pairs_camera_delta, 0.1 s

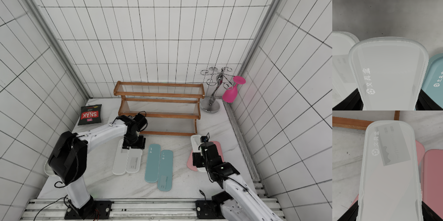R 192 247 740, -4 5 100, 100 -5 5, 72. L -176 219 786, -1 66 75, 100 1 0, 72. Camera 791, 0 -65 -76

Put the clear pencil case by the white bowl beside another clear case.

R: position x=+0 y=+0 z=+0 grip=-41 | L: position x=+5 y=+4 z=+5 rotation rx=+0.4 ry=-0.5 rz=-0.9 grip=-40
